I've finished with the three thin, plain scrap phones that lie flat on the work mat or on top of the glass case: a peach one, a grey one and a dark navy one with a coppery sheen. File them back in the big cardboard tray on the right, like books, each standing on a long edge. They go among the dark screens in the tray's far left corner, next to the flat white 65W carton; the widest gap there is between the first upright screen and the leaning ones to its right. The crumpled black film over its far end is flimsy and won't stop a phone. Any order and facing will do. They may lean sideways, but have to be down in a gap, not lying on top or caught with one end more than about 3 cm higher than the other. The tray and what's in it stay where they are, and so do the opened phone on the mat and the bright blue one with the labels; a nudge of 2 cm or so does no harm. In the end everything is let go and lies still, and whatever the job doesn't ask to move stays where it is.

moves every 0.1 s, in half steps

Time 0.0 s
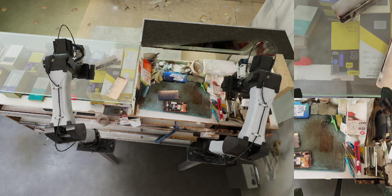C562 R607670359502589545599503489092 L427668376501589545600502495092

L510512543500528508500
L518522587501554516500
L526528623501578522500
L533524630505590524500
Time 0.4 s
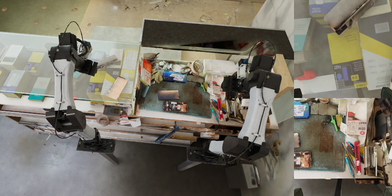C562 R607670359502589545599503489092 L428674390504592540596508472092

L537514630509596524500
L541510630511600525500
L541512630511600525500
L542518626509602524500
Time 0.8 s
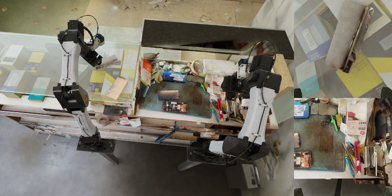C562 R607670359502589545599503489092 L432679412511593536571518432092

L532510584509574516500
L524500543512548509500
L518482509510526503500
L516474505510516499500
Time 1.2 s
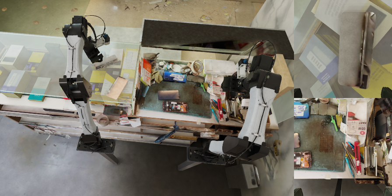C562 R607670359502589545599503489092 L434682420513593534554522418092

L516480503508510496500
L516486503504508496500
L514490503504506496500
L510492503
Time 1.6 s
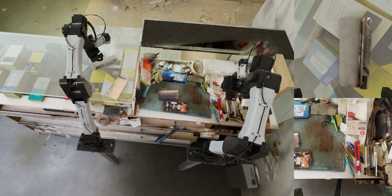C562 R607670359502589545599503489092 L435679420515592536550524417092

L504500502
hold
hold
hold
hold
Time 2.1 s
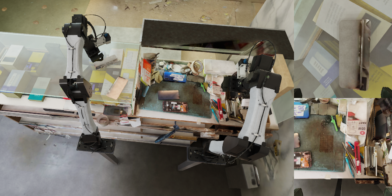C562 R607670359502589545599503489092 L436679420516592536550524417092

hold
hold
L494532498488500495490
L490562494477500489490
L490572494473500487495
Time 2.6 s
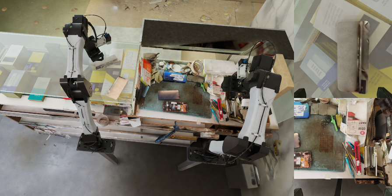C562 R607670359502589545599503489092 L437682420519593533549520415083

L489584489469502486500
L485576489471500488500
L485568487472500491500
L487552489478500493500
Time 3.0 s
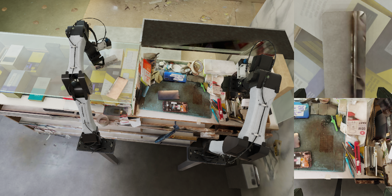C562 R607670359502589545599503489092 L436693420524595519549505413083

L488542493484498499500
L490532496488498505500
L492532496490498509500
L490530496490498509500
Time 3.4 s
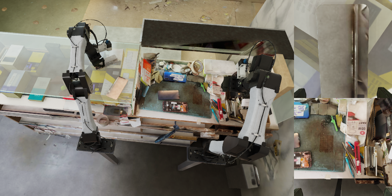C562 R607670359502589545599503489092 L436697419523596516549502413083

L490530496490496509500
L494534498489498511500
L496536498487498511500
L498540498487496513500
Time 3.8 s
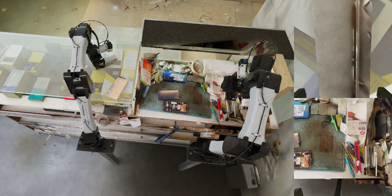C562 R607670359502589545599503489092 L436699420520597513548502412083

L496536498487496511500
L494524496492496510500
L492520496492496508500
L490516496494496506500
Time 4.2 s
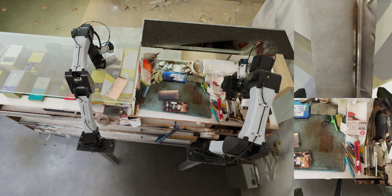C562 R607670359502589545599503489092 L436701420517598512548502413083

L492516496494496506500
L492516496494496506500
L492516496494496506500
L492516496494498504500
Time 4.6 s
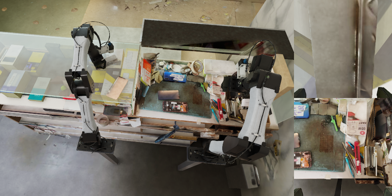C562 R607670359502589545599503489092 L436701420517598512549502413083

L492516496494498504500
L494516496494498504500
L494514496494498504500
L494514496494500504500
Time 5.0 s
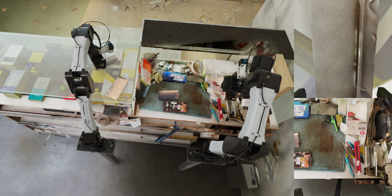C562 R607670359502589545599503489092 L436701420517598512550502413083

L496514498
L496514498
L496514498
L496514498
L496514498
L496514498
L496514498
L496514498
L496514498496500504494
L496514498496500504494
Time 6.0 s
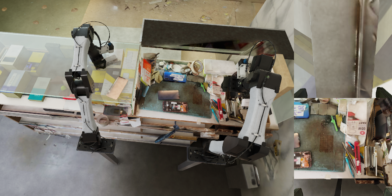C562 R607670359502589545599503489092 L436701420517598511550502414080

L496514498496500502488
L494514498496500502488
L496514498496500502488
L496512500496502502488
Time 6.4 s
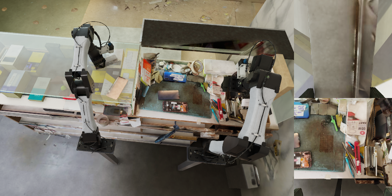C562 R607670359502589545599503489092 L436701419516598511550502414064

L496512500496502502488
L496512500496500502488
L496512500498500502494
L496512500496500502494
